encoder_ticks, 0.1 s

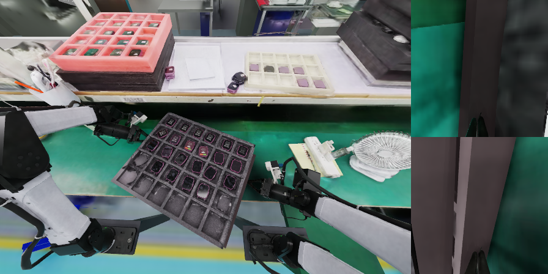R joints -21 83 15 -13 -55 2, 203 -228 26, 38 74 -56, -10 -56 -82, 0. L joints 10 125 83 -59 55 24, 378 226 58, 3 -82 -58, -16 -57 80, 0. Camera 119 -53 567, 48 3 -88, 3 -100 -1
1813,2994,2222,1901,1418,2073,0,2159,3471,2989,1378,2670,2322,0

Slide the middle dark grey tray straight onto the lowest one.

1828,2986,2243,1898,1395,2076,0,2151,3470,2980,1373,2705,2319,0
